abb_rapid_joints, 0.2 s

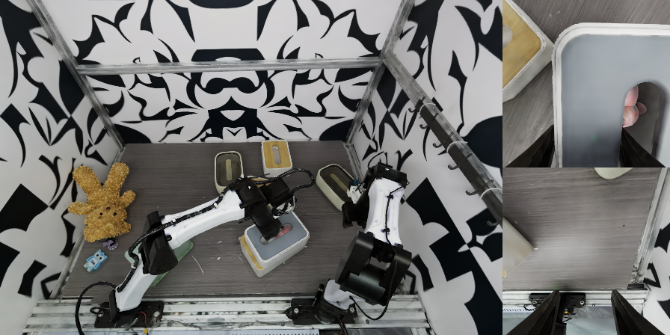R joints -28 85 76 -84 0 -26, 217 -416 155, -2 1 -100, -4 -100 -1, 60. L joints -64 129 127 -72 -1 -3, 228 -141 134, 13 -23 -96, -86 -51 0, 66. Camera -133 -87 888, 63 0 -77, -1 -100 -1
T_ROB_R: MoveAbsJ [-27.7,85.1,76.4,-84.0,-0.3,-25.6], vmax, fine, tool0;
T_ROB_R: g_MoveTo 59.8;
T_ROB_L: MoveAbsJ [-63.8,128.9,127.1,-72.1,-0.7,-3.4], vmax, fine, tool0;
T_ROB_L: g_MoveTo 65.7;

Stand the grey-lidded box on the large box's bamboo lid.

T_ROB_R: g_MoveTo 60.2;
T_ROB_L: MoveAbsJ [-64.2,128.1,127.3,-72.6,-1.1,-4.0], vmax, fine, tool0;
